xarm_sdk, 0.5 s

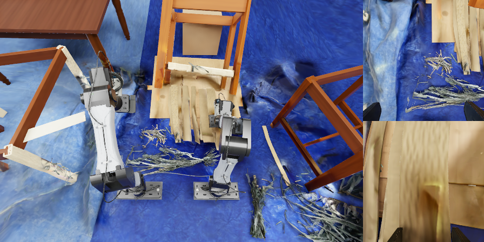R 383 -208 95, 53 6 -85, 10 -100 -1, 55. L 276 228 398, 47 1 -88, 1 -100 0, 92. Camera -180 -21 1079, 49 1 -87, 1 -100 0
right.set_servo_cartesian([383.2, -208.0, 95.5, -179.7, -32.1, 5.3])
right.set_gripper_position(503)
left.set_servo_cartesian([275.7, 227.5, 398.2, -179.7, -27.9, 0.6])
left.set_gripper_position(850)

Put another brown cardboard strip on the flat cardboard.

right.set_servo_cartesian([448.0, -175.7, 47.6, -179.7, -30.5, 1.2])
right.set_gripper_position(354)
left.set_servo_cartesian([275.7, 227.5, 398.2, -179.7, -28.0, 0.6])
